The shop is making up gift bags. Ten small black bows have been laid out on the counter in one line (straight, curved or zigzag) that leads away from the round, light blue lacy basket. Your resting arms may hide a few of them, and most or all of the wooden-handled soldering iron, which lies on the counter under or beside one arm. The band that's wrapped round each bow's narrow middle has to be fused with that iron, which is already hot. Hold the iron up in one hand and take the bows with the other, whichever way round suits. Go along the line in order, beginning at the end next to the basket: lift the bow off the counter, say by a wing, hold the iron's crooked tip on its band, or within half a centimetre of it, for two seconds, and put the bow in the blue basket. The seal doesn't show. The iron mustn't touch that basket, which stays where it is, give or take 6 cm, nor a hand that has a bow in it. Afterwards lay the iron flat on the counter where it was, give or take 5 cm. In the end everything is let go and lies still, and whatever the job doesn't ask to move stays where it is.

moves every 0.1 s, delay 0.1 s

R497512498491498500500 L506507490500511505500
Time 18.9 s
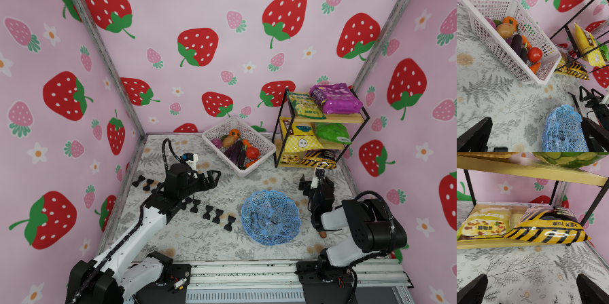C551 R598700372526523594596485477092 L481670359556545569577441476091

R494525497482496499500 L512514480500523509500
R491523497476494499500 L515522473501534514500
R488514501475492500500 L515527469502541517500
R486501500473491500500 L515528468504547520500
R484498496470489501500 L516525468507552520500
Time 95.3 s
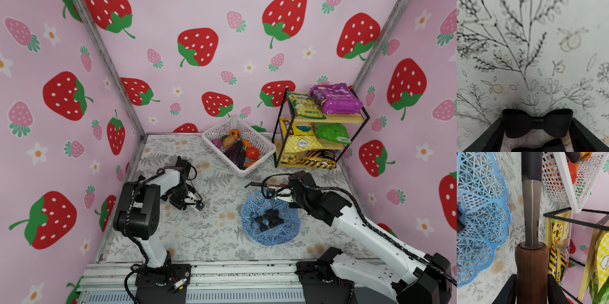C551 R561682348495571570506430572029 L449723350498600499445498417064

R499498502 L500502501500500500490
L500502501500500500490
L499493491496499501490
L498484481491497501490
L510465484492489498490
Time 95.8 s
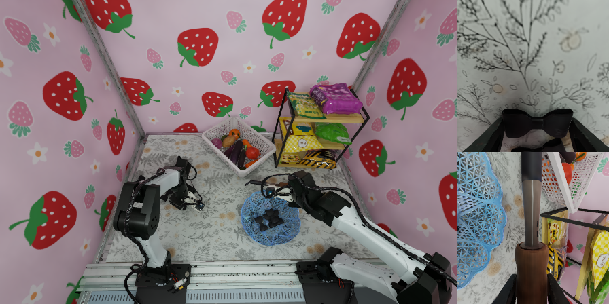C551 R561681349495570572506429570029 L449723350498600498445498416064

L522447490495482494490
L546441503498469487490
L565443509498459481490
L580453509497452477490
L587462507496448475490
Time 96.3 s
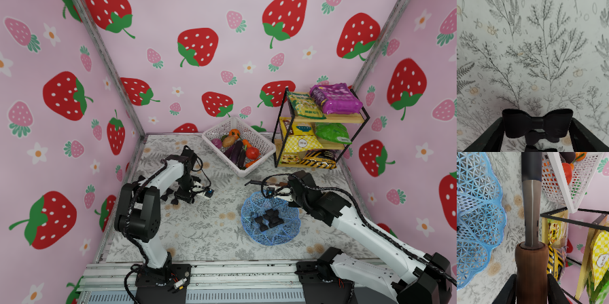C551 R561681349495570572507429570029 L462708353510600498471501404064

L590468504497449473490
L590467507500450473490
L580470501502459476490
L569472493502467479490
L559474498503479485490
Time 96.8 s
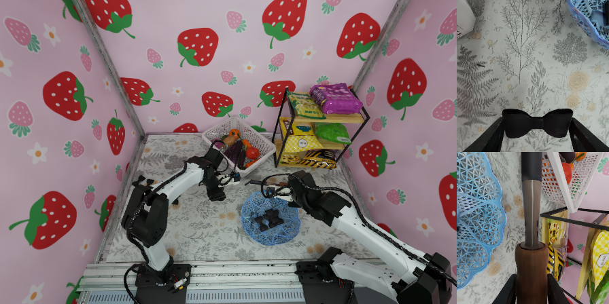C551 R561681349495570572507429570029 L494702353531595506524498403064

L556475508503488489490
L547476518505493492490
L540480522505495494490
L529483517504497496490
L526482514504499497490
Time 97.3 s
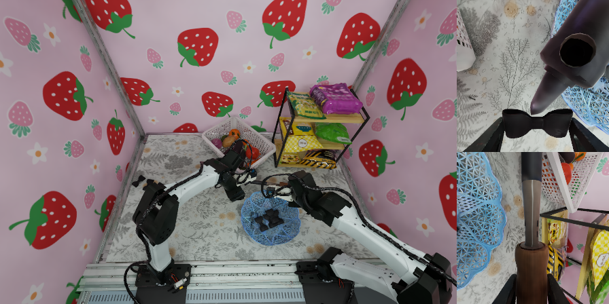C551 R561681349495570572507429570029 L512700354538592509536495407064

L520479510505500497490
L514477506504500498490
L507475504504500498490
L504474505505500498490
L503478503505500498490
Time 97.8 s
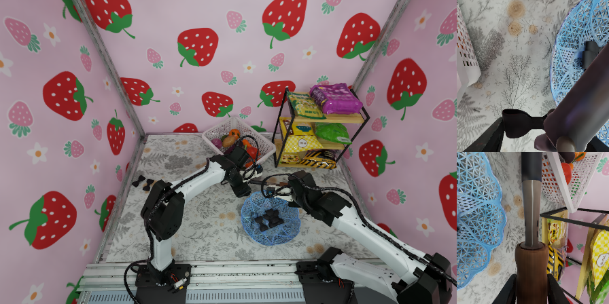C551 R561681349495570572507429570029 L518697357539591511536495407064

L502481503504500498490
L503481503504500498490
L503481503505500497490
L504481504505500497490
L504481504505500497490
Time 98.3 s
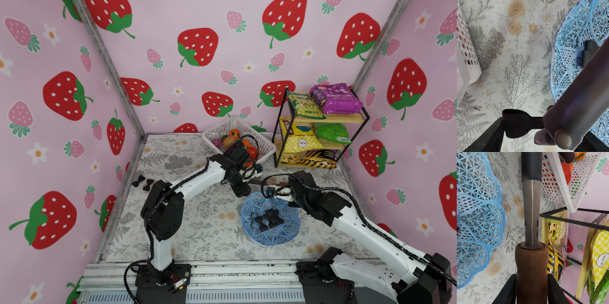C551 R561681349495570572507429570029 L517697357539592510537495407064

L504481504505501497490
L503483503504501497490
L502487501503501498490
L501491500
L501495499
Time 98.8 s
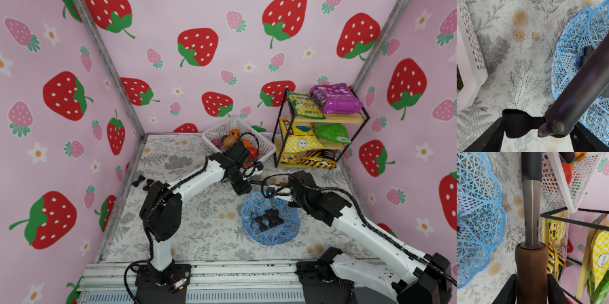C551 R561681349495570572507429570029 L518693358541590513537497407064

hold
hold
hold
hold
hold
hold
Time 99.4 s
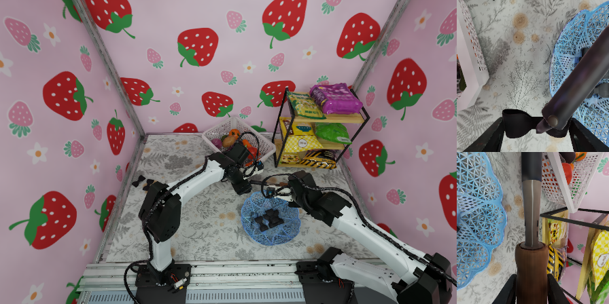C551 R561681349495570571507429570029 L519692358541590514536498407064

hold
hold
hold
hold
hold
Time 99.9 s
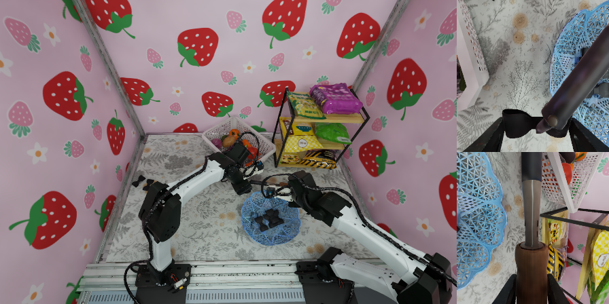C551 R561681349495570571507429570029 L519692358541590514536498407064

hold
hold
hold
hold
hold
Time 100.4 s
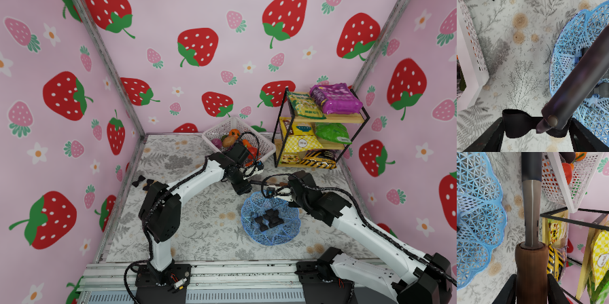C551 R561681349495570571507429570029 L519692358541590514536498407064

hold
hold
hold
hold
hold
